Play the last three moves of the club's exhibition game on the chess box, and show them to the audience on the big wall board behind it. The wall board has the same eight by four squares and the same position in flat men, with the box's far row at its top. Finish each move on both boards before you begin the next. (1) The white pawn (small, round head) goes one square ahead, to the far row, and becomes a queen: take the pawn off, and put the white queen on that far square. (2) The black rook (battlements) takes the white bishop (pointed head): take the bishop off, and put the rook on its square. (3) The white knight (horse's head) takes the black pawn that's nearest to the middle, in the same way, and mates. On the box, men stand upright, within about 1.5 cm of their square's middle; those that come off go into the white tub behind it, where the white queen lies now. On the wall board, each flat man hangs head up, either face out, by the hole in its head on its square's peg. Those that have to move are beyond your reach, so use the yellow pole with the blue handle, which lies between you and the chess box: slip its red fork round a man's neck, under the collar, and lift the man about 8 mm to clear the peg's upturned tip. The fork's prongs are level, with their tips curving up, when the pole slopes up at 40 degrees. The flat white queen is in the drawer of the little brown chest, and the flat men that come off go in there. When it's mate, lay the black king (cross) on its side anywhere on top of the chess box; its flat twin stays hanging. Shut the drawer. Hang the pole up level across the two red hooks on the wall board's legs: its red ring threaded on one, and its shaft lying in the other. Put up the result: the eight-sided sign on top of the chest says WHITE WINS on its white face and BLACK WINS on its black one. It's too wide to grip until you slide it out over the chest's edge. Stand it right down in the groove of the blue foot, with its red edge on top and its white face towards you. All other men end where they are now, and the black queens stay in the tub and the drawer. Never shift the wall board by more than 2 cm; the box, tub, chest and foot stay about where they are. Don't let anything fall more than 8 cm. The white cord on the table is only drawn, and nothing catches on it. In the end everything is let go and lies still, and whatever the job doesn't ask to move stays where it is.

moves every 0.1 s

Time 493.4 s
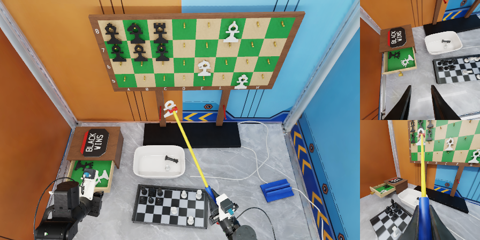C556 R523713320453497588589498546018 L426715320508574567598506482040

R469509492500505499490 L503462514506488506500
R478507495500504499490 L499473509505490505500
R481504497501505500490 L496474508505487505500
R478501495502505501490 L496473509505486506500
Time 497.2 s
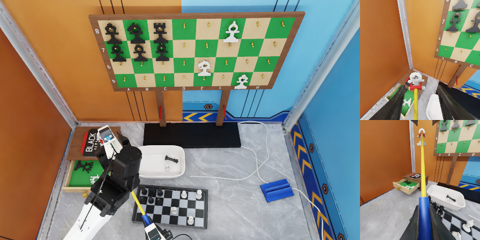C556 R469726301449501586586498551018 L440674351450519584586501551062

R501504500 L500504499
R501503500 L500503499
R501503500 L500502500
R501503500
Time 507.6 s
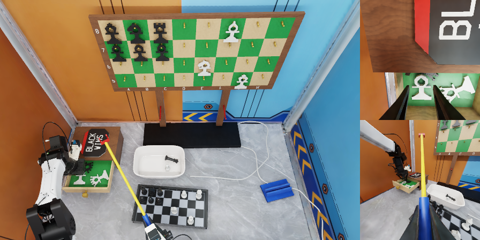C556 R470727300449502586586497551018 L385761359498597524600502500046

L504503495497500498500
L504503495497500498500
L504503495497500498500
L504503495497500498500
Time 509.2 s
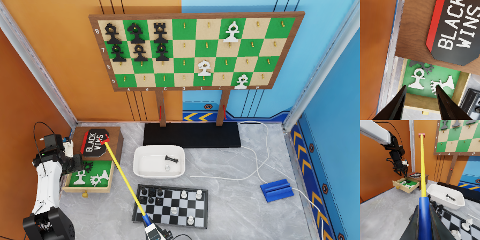C556 R470727300449502586586497551018 L386750358496595531595494529057

L501488500506438478500
L500488499506436478500
L500488499506435478500
L500488499506434477500
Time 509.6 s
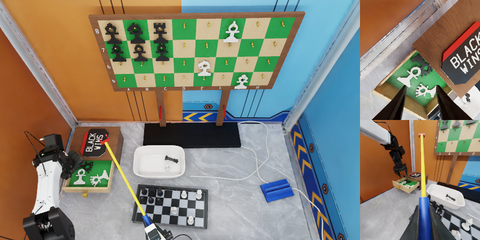C556 R470727300449502586586497551018 L387750359497595531560477577057

L499488499506433477500
L499488499506433477500
L499488498505433478500
L499488498505433478500
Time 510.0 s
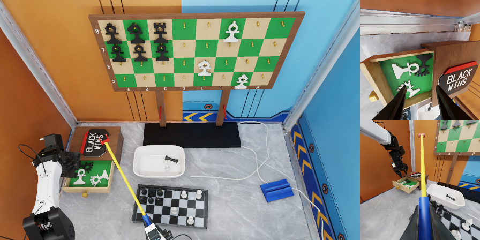C556 R470727300449502586586497551018 L387750359498595531499469595057

L499488498505433478500
L499488498505442481500
L499488498505451484500
L506491496501469492500
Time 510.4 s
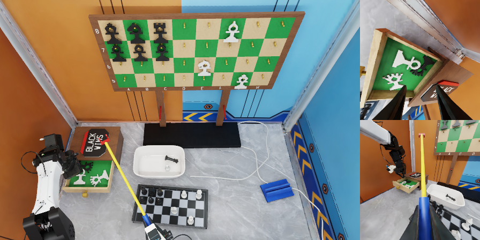C556 R470727300449502586586497551018 L386750359498595532446472580057

L513495494497483498500
L523497492493495502500
L531498490491502504500
L534500487489505504500
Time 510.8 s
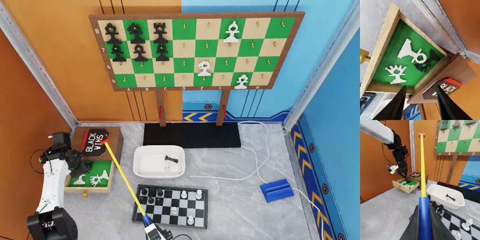C556 R470727300449502586586497551018 L394750359498596528443476578057

L532503485487505505500
L520503486489503504500
L516507487489502504500
L513511487488502504500
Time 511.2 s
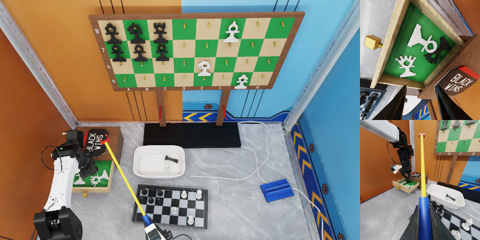C556 R470727300449502586586497551018 L403750358498598521449481584057

L513513487488502504500
L509514489489501504500
L504514490491500503500
L499513491492498503500
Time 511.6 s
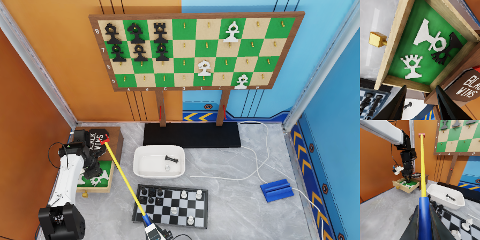C556 R470727300449502586586497551018 L406753356497599514452486586057

L497513492493498502500
L497511492493498502500
L498510492494498501500
L499511492495498501500
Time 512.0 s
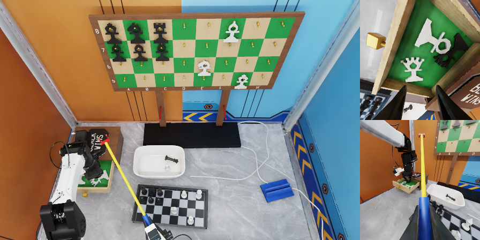C556 R470727300449502586586497551018 L406756356497599511452489587057

L500509492496498501500
L500508492496498501500
L500508492496498501500
L499507493496498501500
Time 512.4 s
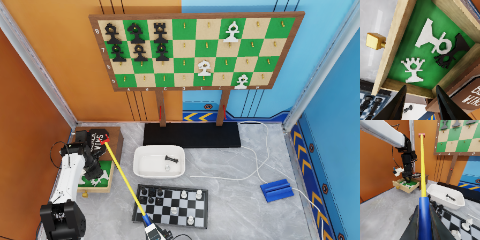C556 R470727300449502586586497551018 L406756356497599511451489587057

L500507493496498501500
L500507493496498501500
L500507493496498501500
L499507493496498501500
L500507493496499501500
L499507493496499501500
L499507493496499501500
L499507493496499501500
L500507493496499501500
L500507493496499501500
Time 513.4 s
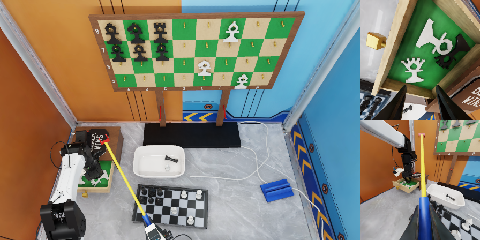C556 R470727300449502586586497551018 L406757356497599511451490586057

L499506493496499501500
L498505494497499501500
L498504494497499501500
L499504494497499501500
L499504494497499501500
L499504494497499501500
L499504494497499501500
L499504494497499501500
L499503494
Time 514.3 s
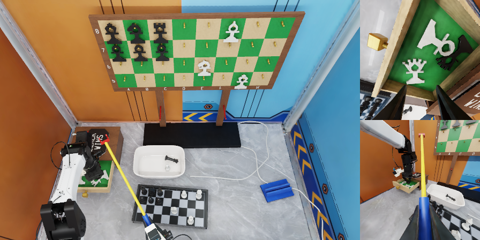C556 R470727300449502586586497551018 L406758355497600509450491586057

L499502496
L499501497
L499501498
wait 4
L501511496497501500509
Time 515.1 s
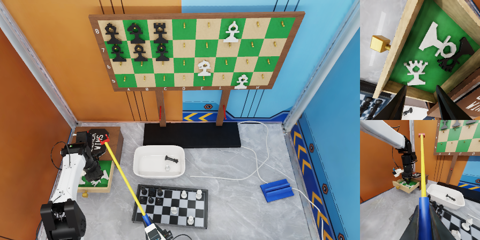C556 R470727300449502586586497551018 L406758354497600508450492586059

L502519495495501499509
L502522495495500499500
L502520498496500499500
L502515501498500500500
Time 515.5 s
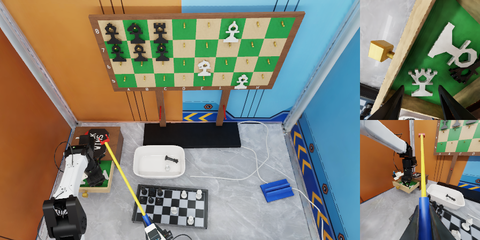C556 R470727300449502586586497551018 L406765351497600500449499586065

L501509504
L501509504500501500500
L501508504499501500500
L501509503
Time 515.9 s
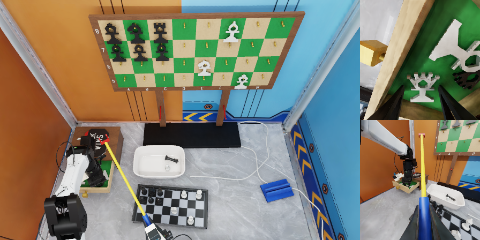C556 R470727300449502586586497551018 L406768351498600498449500586065

L501508503499501500500
L501505504
L501501505
L501501505
L501502505
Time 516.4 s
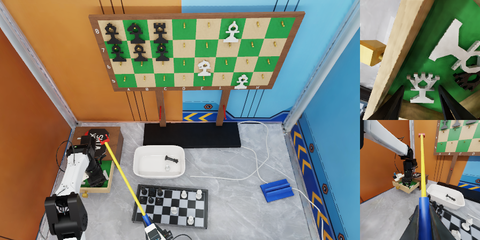C556 R470727300449502586586497551018 L406768351498600497449502586066

L501501505
L501501505
L501501505
L501501505
L501501505
L501501504
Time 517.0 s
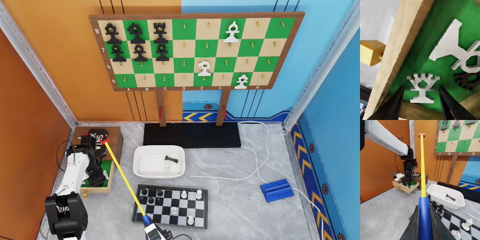C556 R470727300449502586586497551018 L406768352498600496449502586066

L501501504
L501501503
L501501503
L501501503
L501501503
L501501503
L501501503
L501501503
L501501503
L501501503
L501501503501500499495
L501501503501500499495
L501501503501500499490
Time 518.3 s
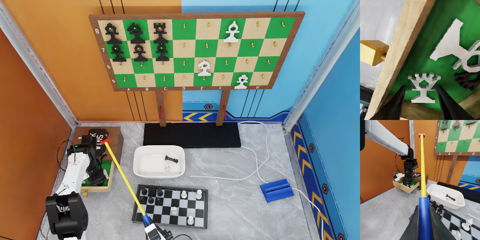C556 R470727300449502586586497551018 L407768352497600497450501587060

L500501502501500499490
L499501502501500500490
L498501501501500500490
L498502500500500500490
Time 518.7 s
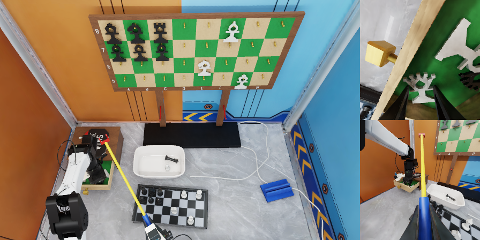C556 R470727300449502586586497551018 L408768352498600497450501587045

L497501500500499500490
L496501499500499501490
L496502499500499501495
L496502499500499501495
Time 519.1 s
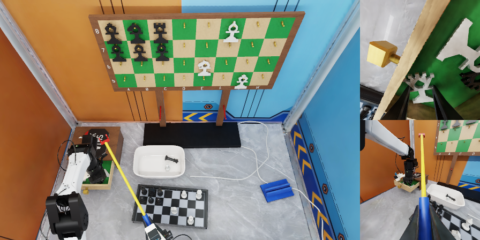C556 R470727300449502586586497551018 L408768353498600498450501587043

L496502499500499501495
L496502498499499501505
L496502498
L496502498
L496502499
L496501499
L496502499
L496502499
L496502499
L496502499
L496502499
L496501499
L496501499
L497501499
L498501499
L498501499
L498501499
L497502499
L497501499
L498501499
L498501499
L498502499
L498501499
L498489500504500501500
L498476500507500502500
L498462501511500502500
L498448501515500503500
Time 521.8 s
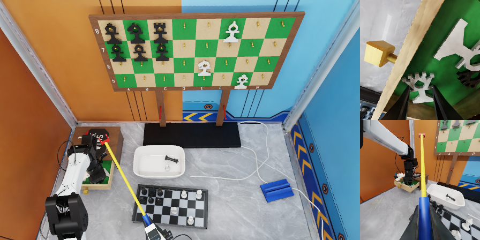C556 R470727300449502586586497551018 L407766354497600502450497587043

L496434494517502503500
L494427487517505503500
L489439473512512504500
L484454461506517505500
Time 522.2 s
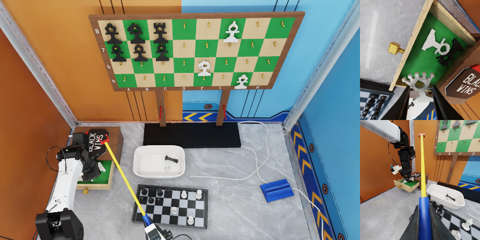C556 R470727300449502586586497551018 L405750352495598517456483588043

L487472464502515504500
L488479462500519505500
L488482458500522506500
L491483465501518505500
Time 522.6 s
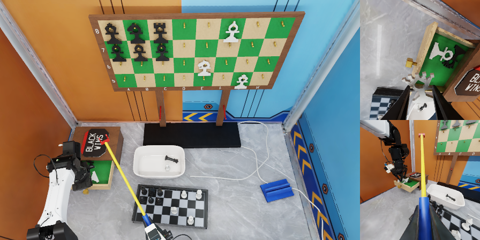C556 R470727300449502586586497551018 L401749341494599515471484594043

L488484465503519506500
L488489465503522506500
L491492468502518505500
L489496469503519506500
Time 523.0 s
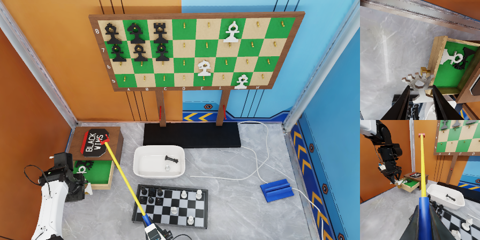C556 R470727300449502586586497551018 L397750331492599515488485598043

L489501470504521506500
L490503470503519506500
L490506472504519505500
L491509477505520505500
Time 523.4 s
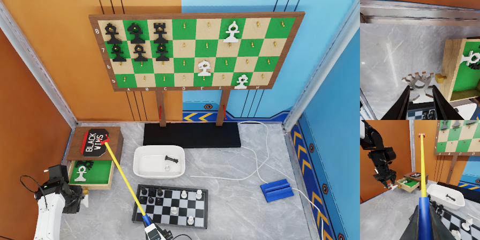C556 R470727300449502586586497551018 L393756321491599514505486599043

L492513476505520505500
L492515478505520505500
L492516481506520505500
L491518482506520505500
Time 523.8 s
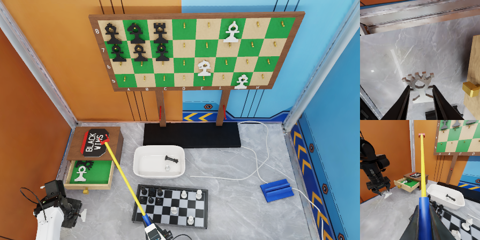C556 R470727300449502586586497551018 L390767311490599513521489597043

L494520485503517502500
L497519490501514500500
L499515496500511499500
L502515497498507497500
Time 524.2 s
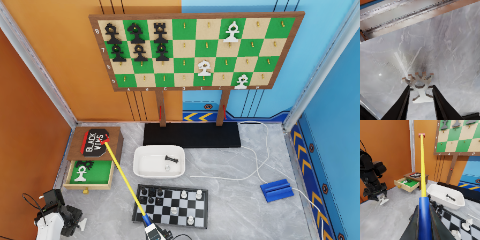C556 R470727300449502586586497551018 L389775306492599510532493594043

L504513496497504496500
L504509496498502496500
L505506496498501496500
L505503497499501497500
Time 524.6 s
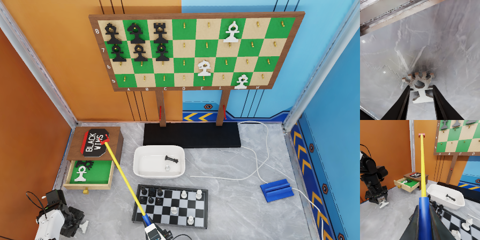C556 R470727300449502586586497551018 L389780305495600505534497594043

L505502497499501497500
L505501497500501497500
L505501496499501497500
L505501496499501497500
